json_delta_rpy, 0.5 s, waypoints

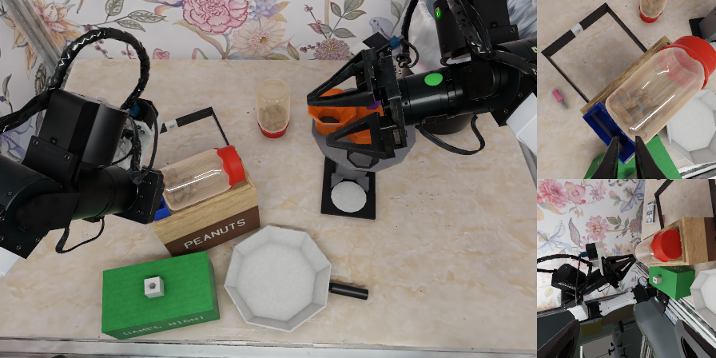R 312 -60 333, -1 94 -35, 1 -35 -94, 88. L 271 187 228, 52 -17 -84, -29 -96 2, 17. Camera 3 -1 710, 51 3 -86, 3 -100 -2

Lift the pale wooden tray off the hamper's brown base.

{"left": {"position": {"x": -8.0, "y": 15.3, "z": 1.2}, "rotation": {"roll": 2.2, "pitch": 4.6, "yaw": 29.0}, "grip": 0.16}}
